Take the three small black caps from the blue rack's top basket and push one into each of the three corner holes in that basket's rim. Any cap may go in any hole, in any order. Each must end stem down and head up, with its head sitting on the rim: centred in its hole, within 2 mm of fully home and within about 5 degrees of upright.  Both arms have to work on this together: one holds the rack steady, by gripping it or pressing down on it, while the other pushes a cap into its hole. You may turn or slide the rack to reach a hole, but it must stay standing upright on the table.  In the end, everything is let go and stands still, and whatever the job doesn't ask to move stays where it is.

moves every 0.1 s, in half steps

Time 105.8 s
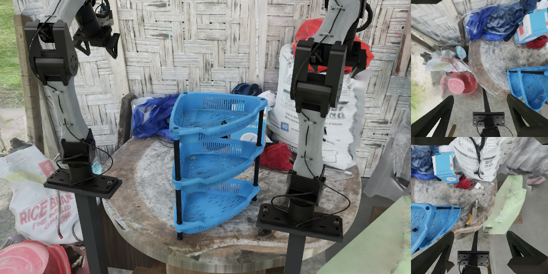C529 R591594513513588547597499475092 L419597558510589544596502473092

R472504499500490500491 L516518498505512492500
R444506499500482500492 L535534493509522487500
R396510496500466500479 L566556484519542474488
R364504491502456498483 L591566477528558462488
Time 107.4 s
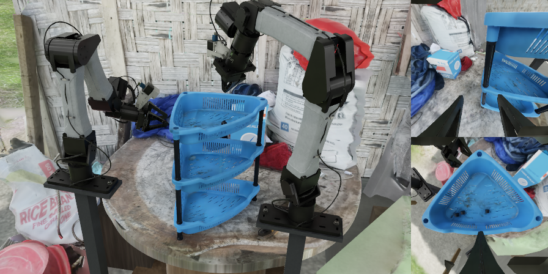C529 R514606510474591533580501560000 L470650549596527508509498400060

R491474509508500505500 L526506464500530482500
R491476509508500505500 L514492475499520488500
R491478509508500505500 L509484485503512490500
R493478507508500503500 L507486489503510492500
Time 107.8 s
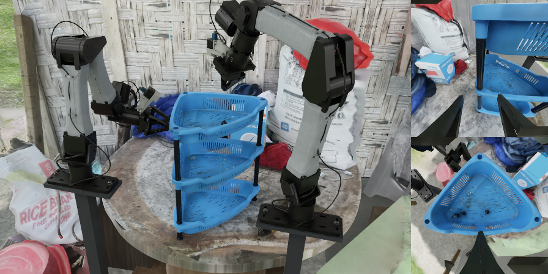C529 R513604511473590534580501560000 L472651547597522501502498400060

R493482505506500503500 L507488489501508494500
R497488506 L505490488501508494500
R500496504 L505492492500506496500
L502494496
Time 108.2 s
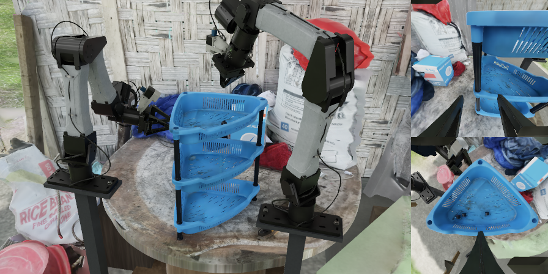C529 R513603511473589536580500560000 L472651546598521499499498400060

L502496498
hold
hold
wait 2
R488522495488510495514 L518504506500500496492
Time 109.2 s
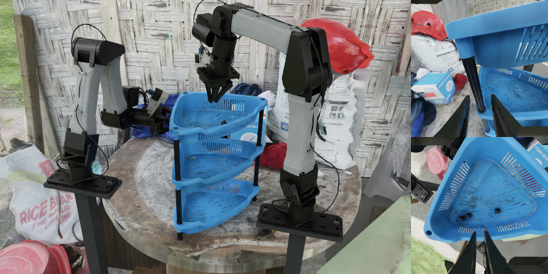C529 R505617509489598516588503547018 L483650545599509493492512401036

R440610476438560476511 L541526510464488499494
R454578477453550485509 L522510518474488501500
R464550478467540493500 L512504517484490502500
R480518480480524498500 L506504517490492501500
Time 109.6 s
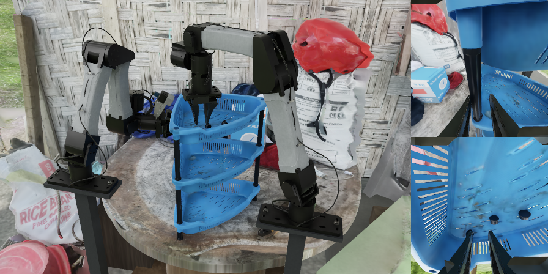C529 R498631508501600494597501524029 L487652545600508495495501400032

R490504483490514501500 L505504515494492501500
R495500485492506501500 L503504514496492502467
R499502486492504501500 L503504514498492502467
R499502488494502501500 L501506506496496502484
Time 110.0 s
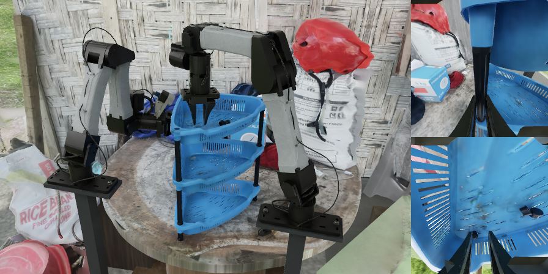C529 R497631507500600492598502520029 L487652546600508496496500400017

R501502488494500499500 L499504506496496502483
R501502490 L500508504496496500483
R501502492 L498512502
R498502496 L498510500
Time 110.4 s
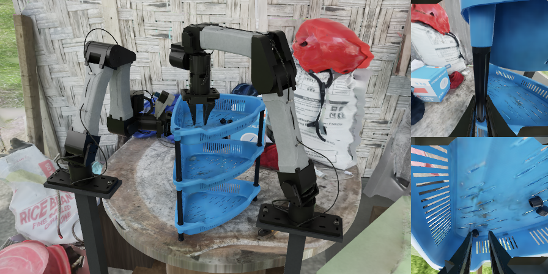C529 R497631506500600490598502520029 L487652546600507496496500400017

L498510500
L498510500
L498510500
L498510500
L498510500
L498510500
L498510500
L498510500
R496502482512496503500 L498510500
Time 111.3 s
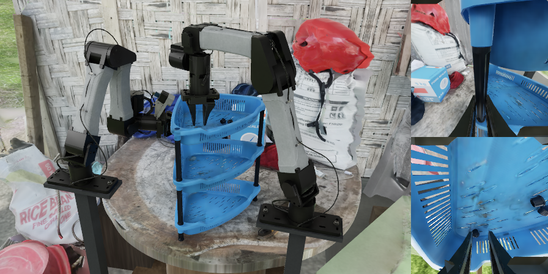C529 R497631506500600490598502520029 L487652546600507496496500400017

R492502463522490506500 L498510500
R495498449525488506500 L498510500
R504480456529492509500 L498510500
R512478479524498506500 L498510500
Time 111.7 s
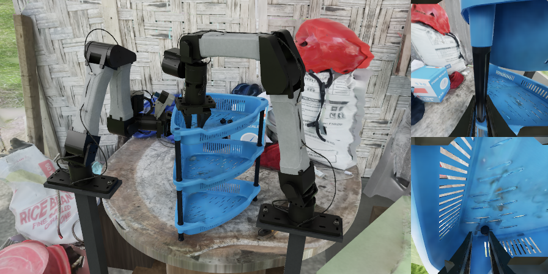C529 R493633498496600499596504529029 L487652546600507496496500400017

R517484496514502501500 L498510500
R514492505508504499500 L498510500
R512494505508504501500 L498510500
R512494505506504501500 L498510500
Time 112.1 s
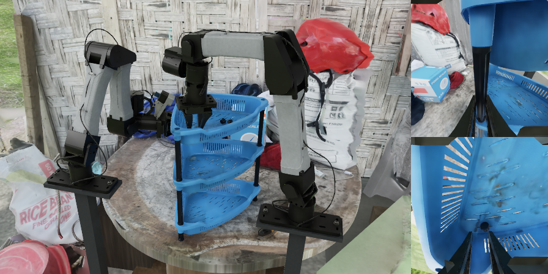C529 R494632497496600502596503528029 L487652546600507496496500400017

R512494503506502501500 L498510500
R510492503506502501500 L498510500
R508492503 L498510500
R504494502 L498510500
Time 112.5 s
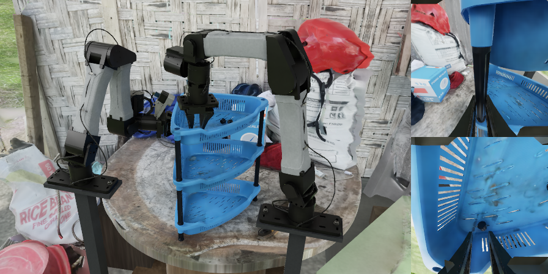C529 R495631498496600504596503528029 L487652546600507496496500400017

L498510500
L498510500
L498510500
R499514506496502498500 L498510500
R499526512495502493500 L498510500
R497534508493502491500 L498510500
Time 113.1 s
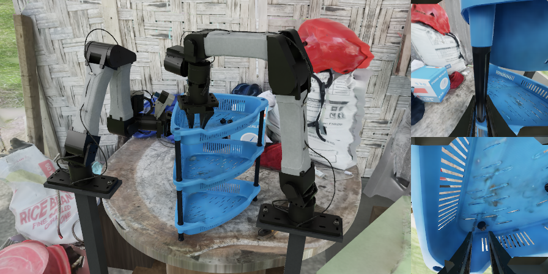C529 R495631498496600505596502527029 L487652546600507496496500400017

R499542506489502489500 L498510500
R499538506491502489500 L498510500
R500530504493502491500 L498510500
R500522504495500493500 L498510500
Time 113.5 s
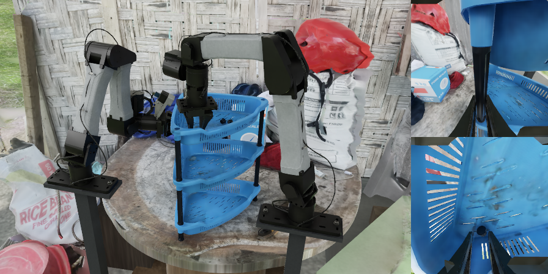C529 R495634498499600503596501527029 L487652546600507496496500400017

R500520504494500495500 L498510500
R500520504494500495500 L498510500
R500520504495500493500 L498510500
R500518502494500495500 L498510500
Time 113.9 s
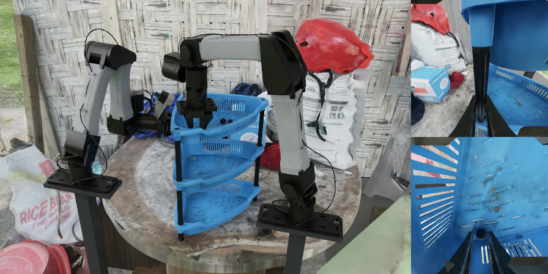C529 R495636499501600501596499527029 L487652546600507496496500400017

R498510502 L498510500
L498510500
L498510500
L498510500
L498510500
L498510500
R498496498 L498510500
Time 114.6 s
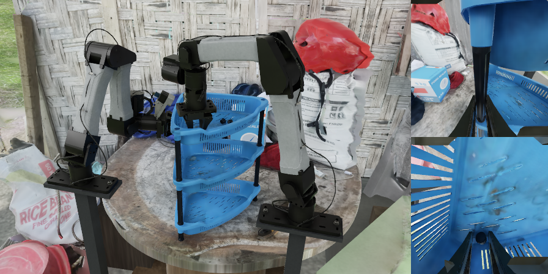C529 R495637499502600500596498526029 L487652546600507496496500400017

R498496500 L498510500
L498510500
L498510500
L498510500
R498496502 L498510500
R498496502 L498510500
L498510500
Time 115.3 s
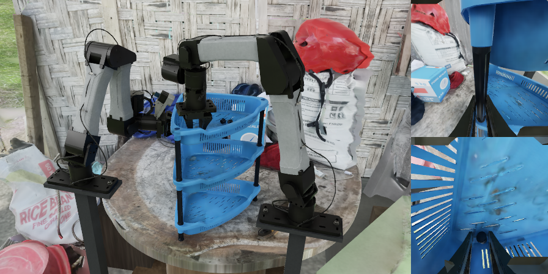C529 R495637499501600500596499527029 L487652546600507496496500400017

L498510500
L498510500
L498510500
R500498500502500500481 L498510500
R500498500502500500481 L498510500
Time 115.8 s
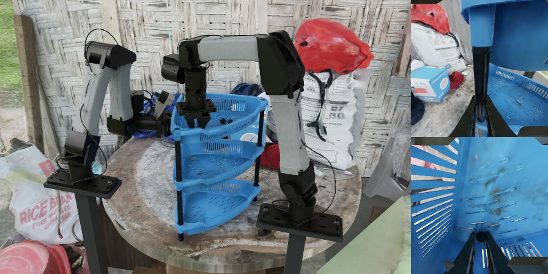C529 R495637499501600500596499527019 L487652546600507496496500400017

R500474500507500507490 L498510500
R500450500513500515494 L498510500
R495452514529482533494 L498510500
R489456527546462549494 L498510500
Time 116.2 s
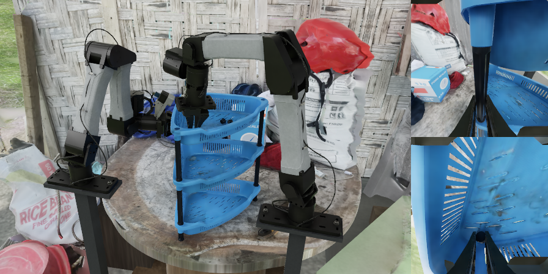C529 R492632502488599510595508531017 L487652546600507496496500400017

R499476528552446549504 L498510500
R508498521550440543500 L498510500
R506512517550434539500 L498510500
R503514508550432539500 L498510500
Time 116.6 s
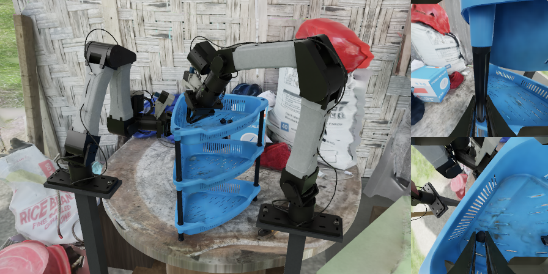C529 R490629511453582534579520558017 L487652546600507496496500400017

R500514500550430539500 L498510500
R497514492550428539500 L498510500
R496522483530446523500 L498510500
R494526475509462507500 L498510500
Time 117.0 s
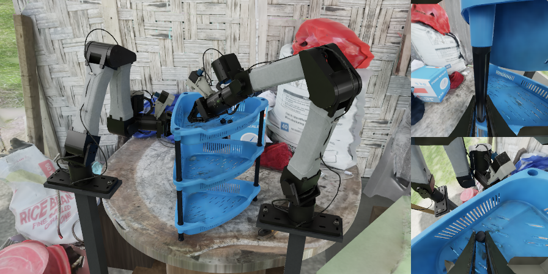C529 R490630515430562536556516581017 L487652546600507496496500400017

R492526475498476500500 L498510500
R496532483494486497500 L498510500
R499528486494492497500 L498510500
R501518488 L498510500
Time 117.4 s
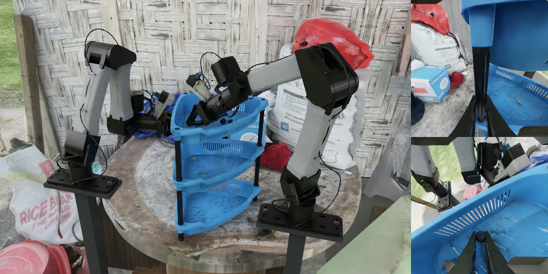C529 R489633514429563531551516585017 L487652546600507496496500400017

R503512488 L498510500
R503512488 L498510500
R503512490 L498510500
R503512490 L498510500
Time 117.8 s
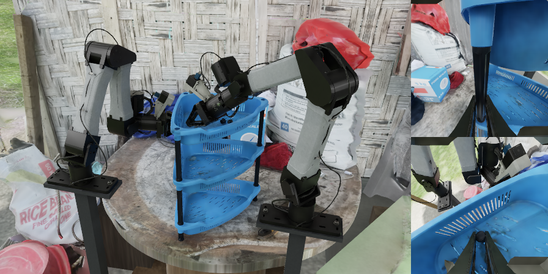C529 R489633513428563530550516585017 L487652546600507496496500400017

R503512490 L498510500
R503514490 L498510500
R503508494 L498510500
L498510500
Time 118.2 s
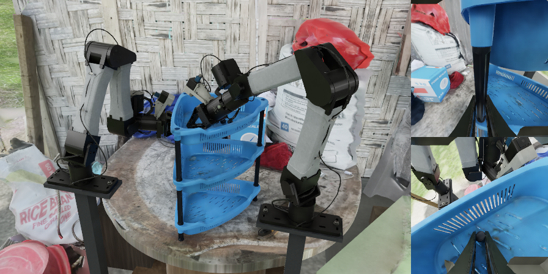C529 R489635512429564528550518585017 L487652546600507496496500400017

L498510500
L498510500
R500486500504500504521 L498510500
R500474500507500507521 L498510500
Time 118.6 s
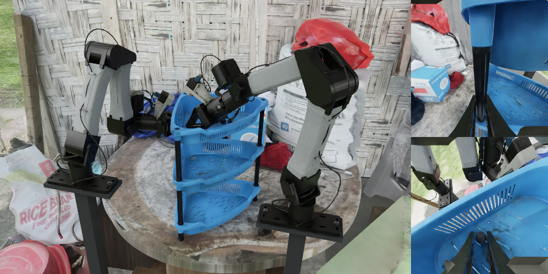C529 R489634512428563529549517585030 L487652546600507496496500400017

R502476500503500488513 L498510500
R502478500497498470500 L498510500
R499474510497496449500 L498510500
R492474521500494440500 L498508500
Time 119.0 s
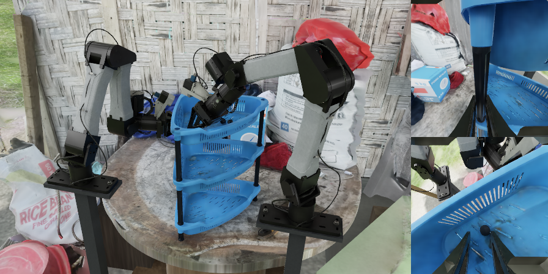C529 R491635509442579519551516585036 L487652546600507496497500400017

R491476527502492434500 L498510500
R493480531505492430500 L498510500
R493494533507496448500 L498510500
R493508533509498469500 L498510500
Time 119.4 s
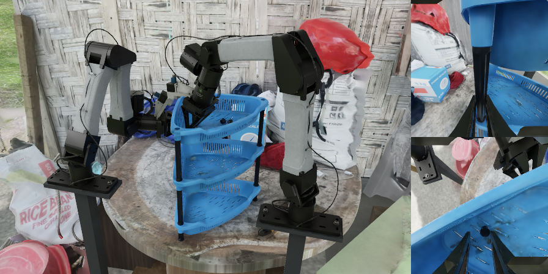C529 R491635510471595511550505587036 L487652546600507496497500400017

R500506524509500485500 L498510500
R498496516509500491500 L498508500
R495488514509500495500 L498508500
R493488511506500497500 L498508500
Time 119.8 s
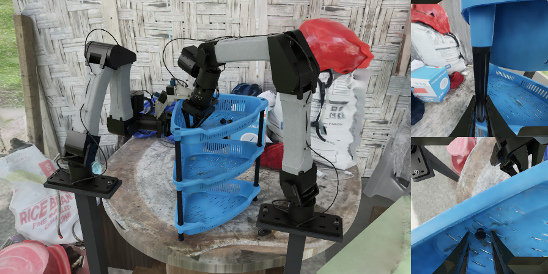C529 R491637511475596512550502587036 L487652546600507496497500400017

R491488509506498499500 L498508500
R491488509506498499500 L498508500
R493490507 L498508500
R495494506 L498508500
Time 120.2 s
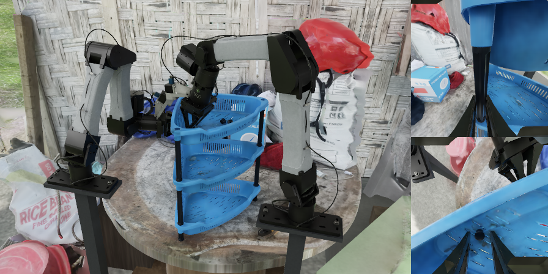C529 R490635512475596514549500587036 L487652546600507496497500400017

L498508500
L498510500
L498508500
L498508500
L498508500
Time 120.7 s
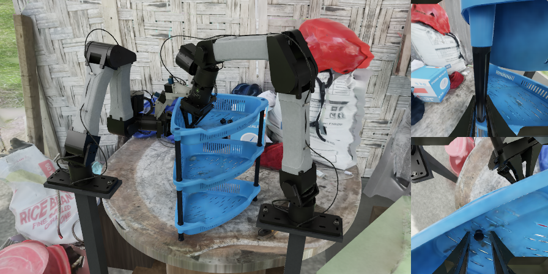C529 R490635513475596515549499587036 L487652546600507496497500400017

R500498498500500500473 L498508500
R500498498500500500472 L498508500
R500466500507500507486 L498508500
R498434502515500515494 L498508500
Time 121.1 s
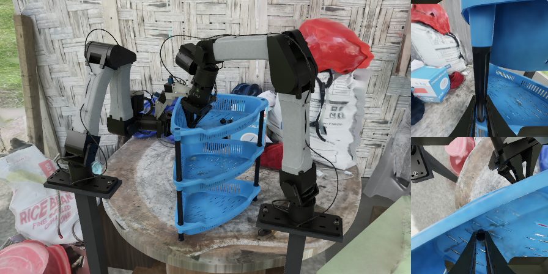C529 R490634513475596515549499587016 L487652546600507497497500400017

R484414454513498515494 L498508500
R471400405509494513494 L498508500
R458400369505492513490 L498508500
R457410367503498510490 L498508500
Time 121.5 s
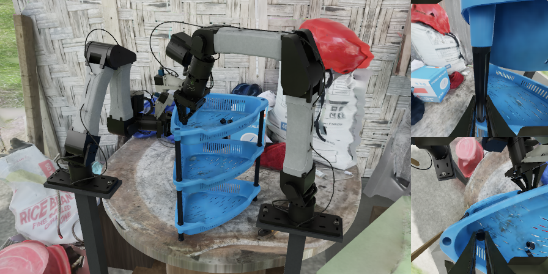C529 R484622496472595515540498591016 L487652546600507496497500400017

R473436407501506508490 L498508500
R485458444499510506490 L498510500
R500480480500514504490 L498508500
R504492496500512502490 L498508500
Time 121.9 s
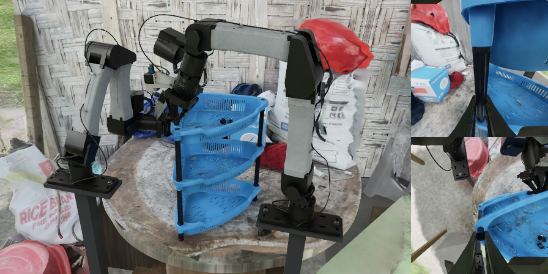C529 R481618486471595514540499592016 L487652546600507496497500400017

R504494500500510502490 L498508500
R504494502500508502490 L498508500
R504494500502506502490 L498510500
R504494500 L498508500
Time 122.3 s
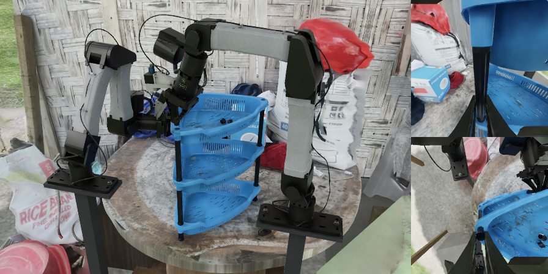C529 R481618486472595514541499591016 L487652546600507496497500400017

R504494500 L498508500
R504494502 L498508500
R504494500 L498508500
R502494500 L498508500
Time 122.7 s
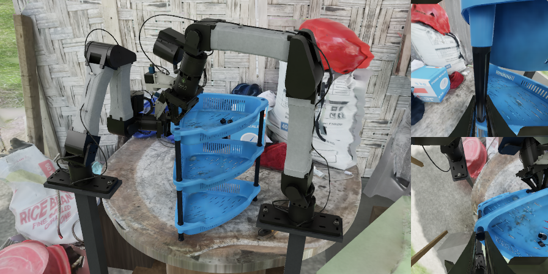C529 R481618486472595515543499590016 L487652546600507496497500400017

R502494500 L498508500
R502494500 L498508500
R502494498 L498508500
L498510500
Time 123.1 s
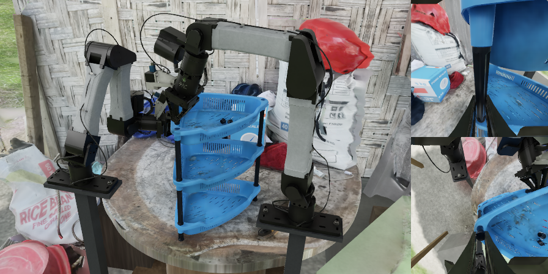C529 R481617486471594515543499590016 L487652546600507496497500400017

L498508500
L498508500
L498508500
L498510500
L498510500
L498508500
L498510500
L498508500
L498508500
L498508500
L498508500
L498508500
L498508500
R502510498498500496490 L498508500
R502516498497500494490 L498510500
R502522498497500494490 L498508500
R500526500495500491490 L498508500
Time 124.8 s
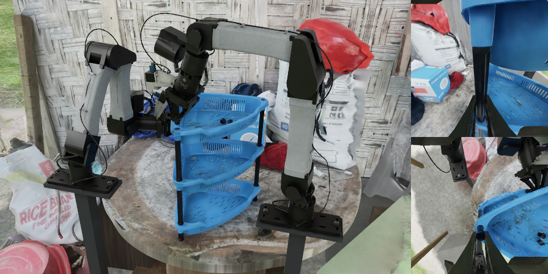C529 R481617485471595515543499590016 L487652546600507496497500400017

R500528500495500491490 L498508500
R498528500495500491490 L498508500
R498532500495500489490 L498508500
R498536500493500487490 L498508500
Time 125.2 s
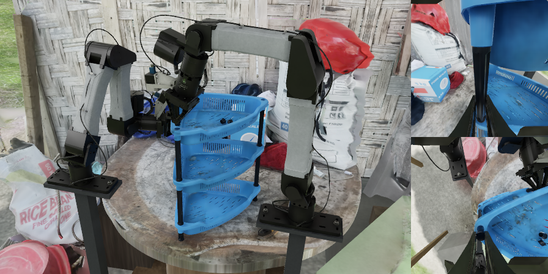C529 R481618485472595515543499590016 L487652546600507496497500400017

R498534500495500489490 L498508500
R500528500495500491490 L498510500
R500522500497500494490 L498508500
R498520502497500494490 L498510500
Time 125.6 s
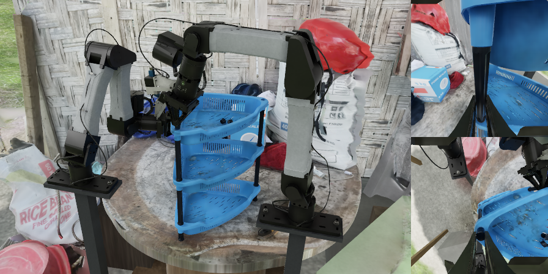C529 R481620485474595514543499590016 L487652546600507496497500400017

R498520500497500494490 L498510500
R498518500497500494490 L498508500
R500516500497500494490 L498508500
R500510500 L498508500
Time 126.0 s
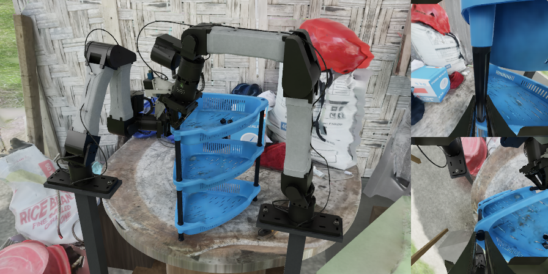C529 R481621486475596513543499590016 L487652546600507496497500400017

R502506500 L498508500
R502504500 L498508500
R502504500 L498508500
R502504500 L498508500
L498508500
L498508500
L498508500
L498506500
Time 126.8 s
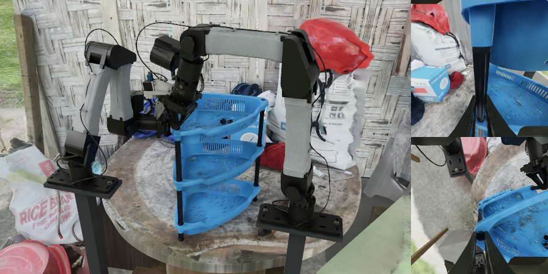C529 R481622486477596513543499590016 L487652546600507497497500400017

L498506500
L498506500
R504462498505500513514 L498506500
R510426497510500523510 L498506500
R513422495512500525507 L498506500
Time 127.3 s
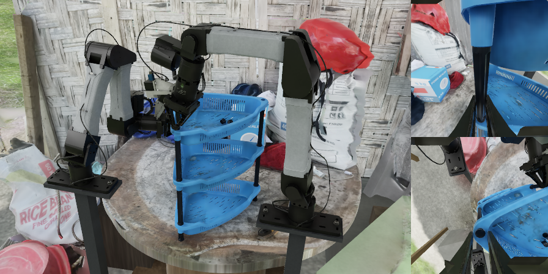C529 R482621485476596513543498590026 L487652546600507497497500400017

R509422495511500527500 L498506500
R502438496510500521500 L498506500
R498456500506500517500 L498506500
R498464502507500515500 L498506500
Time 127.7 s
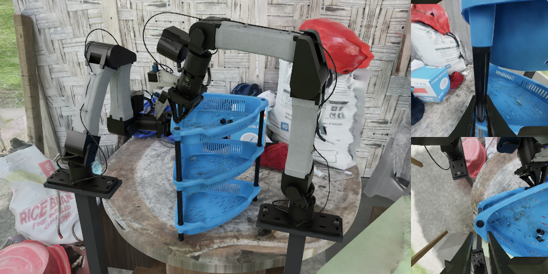C529 R483616485472595516543498590026 L487652546600507497497500400017

R498464502507500515500 L498506500
R492484503503500506473 L498506500
R485506507500500500473 L498506500
R483520508496500496492 L498506500
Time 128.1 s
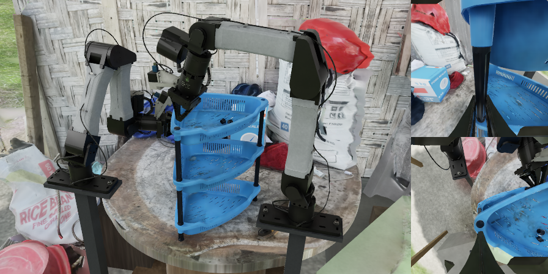C529 R483617485473595515543498590000 L487652546600507497497500400017

R481532510495500493500 L498506500
R483524508496500496500 L498506500
R485512505 L498506500
R488506503500500500500 L498506500
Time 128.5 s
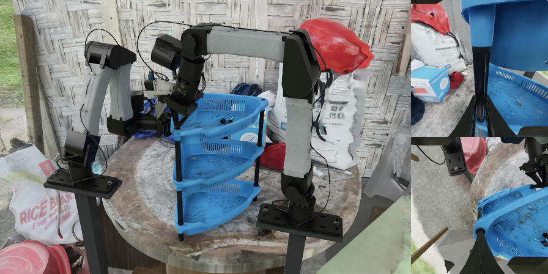C529 R482622485477597513543498590000 L487652546600507497497500400017

R490512503 L498506500
R489510505 L498506500
R489510505 L498506500
R489510505 L498506500
R489510505 L498506500
R489510505 L498506500
R489510505 L498506500
R491510505 L498506500
R491510505 L498506500
R489482505503500508500 L498506500
R489454505506500517500 L498506500
R523466530503510510514 L498506500
R557480556500522504508 L498506500
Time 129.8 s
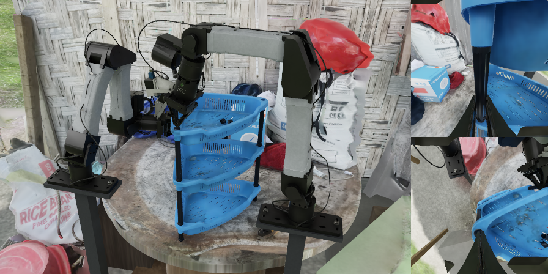C529 R483621488476596514546498589006 L487652546600507497497500400017

R592498583496534498510 L498506500
R614514587493536491500 L498506500
R624524584489536487511 L498506500
R625526582487534487508 L498506500
